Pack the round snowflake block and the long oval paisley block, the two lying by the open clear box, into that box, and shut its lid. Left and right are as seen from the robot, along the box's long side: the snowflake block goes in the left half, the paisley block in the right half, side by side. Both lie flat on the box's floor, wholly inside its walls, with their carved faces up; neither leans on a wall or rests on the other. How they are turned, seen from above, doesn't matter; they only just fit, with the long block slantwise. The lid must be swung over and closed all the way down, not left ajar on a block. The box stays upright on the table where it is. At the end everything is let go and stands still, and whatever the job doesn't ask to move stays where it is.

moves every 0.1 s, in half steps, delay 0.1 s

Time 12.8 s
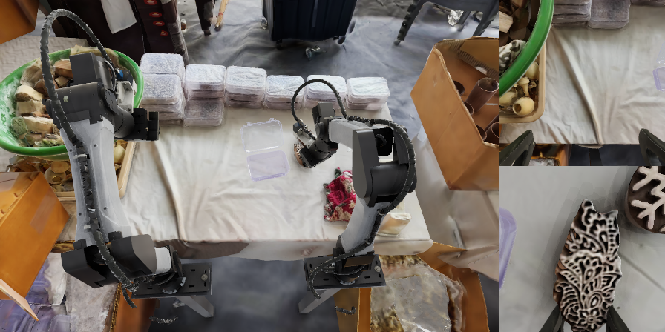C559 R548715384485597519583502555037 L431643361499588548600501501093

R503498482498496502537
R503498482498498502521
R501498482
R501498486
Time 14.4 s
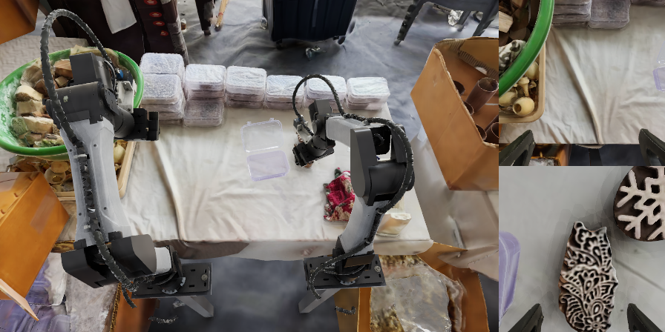C559 R545713387485597521589504544073 L431643361499588548600501501093

R493514520498514496500
R495514512498510494500
R497512510498506494500
R497512510498504494500
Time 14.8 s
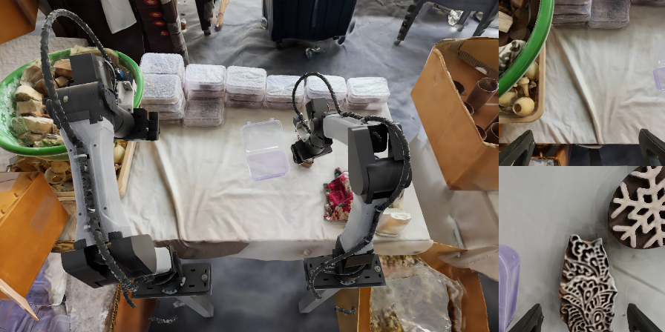C559 R545713388486597522592504540073 L431643361499588548600501501093

R497512510
R497512510
R497510508
R500506506
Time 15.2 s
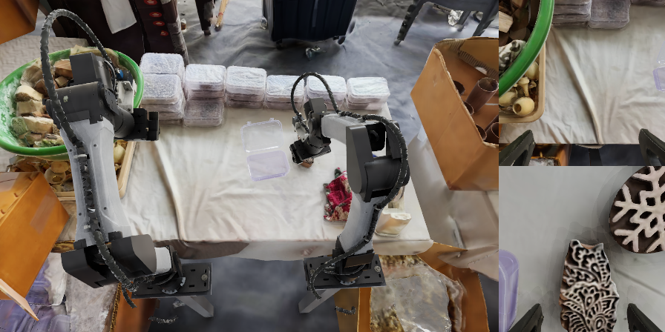C559 R544715389488597521592503539073 L431643361499588548600501501093

R500502504
hold
hold
hold
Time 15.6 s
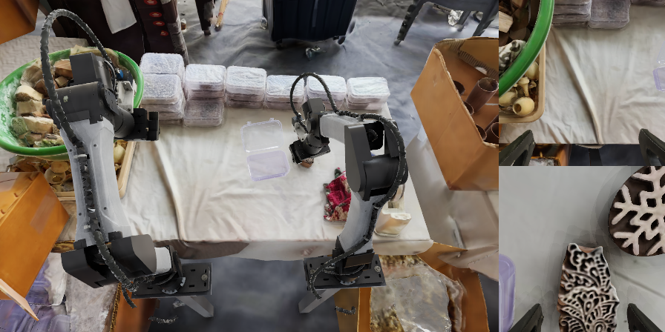C559 R544715389489597521592502538073 L431643361499588548600501501093

hold
R499500508502500502493
R497500514502500502493
R497498520502502502495
R499498516
R499498508
